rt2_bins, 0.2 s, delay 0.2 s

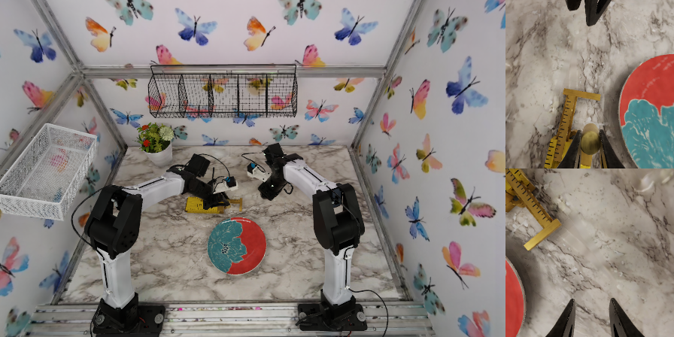R 405 -120 88, 19 26 -95, 77 -63 -2, 33. L 375 31 80, 8 -64 -77, -99 -15 2, 18. Camera -121 -63 884, 63 -1 -77, -1 -100 0

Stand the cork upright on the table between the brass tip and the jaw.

0 128 128 128 128 128 128 162 128 128 124 128 128 128 215
